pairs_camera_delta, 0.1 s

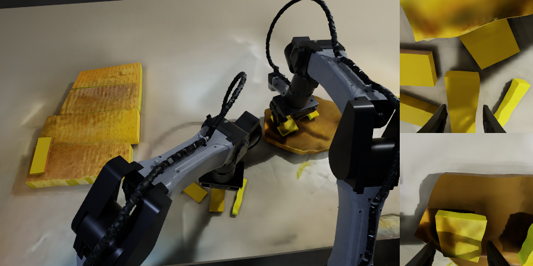R 244 -37 793, 0 53 85, 93 -32 20, 61. L 52 135 722, 2 52 85, 99 11 -9, 45. Camera 707, 0 -54 -84

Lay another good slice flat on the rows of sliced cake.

R: position x=+0 y=+0 z=+0 rotation rx=+0.1 ry=+0.0 rz=+0.0 grip=+1 | L: position x=-4 y=+8 z=+11 rotation rx=-1.1 ry=-1.0 rz=+0.6 grip=+1
